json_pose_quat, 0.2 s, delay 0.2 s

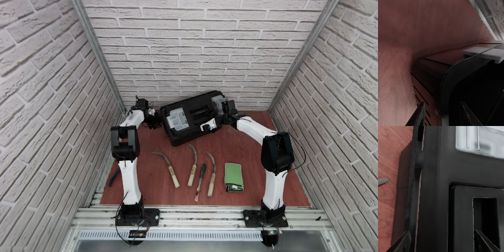R 473 -20 181, 31 78 -54, 55 31 77, 75. L 531 240 100, 37 -54 -75, 30 -70 65, 42. Camera -129 75 878, 64 -1 -77, 0 -100 2
{"right": {"position": [0.473, -0.020, 0.181], "rotation": [0.005, -0.338, -0.811, -0.478], "gripper": 0.075}, "left": {"position": [0.531, 0.240, 0.100], "rotation": [0.328, 0.913, 0.209, 0.127], "gripper": 0.042}}

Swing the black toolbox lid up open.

{"right": {"rotation": [0.006, -0.338, -0.811, -0.477], "gripper": 0.038}, "left": {"position": [0.529, 0.240, 0.088], "rotation": [0.326, 0.914, 0.213, 0.116], "gripper": 0.037}}
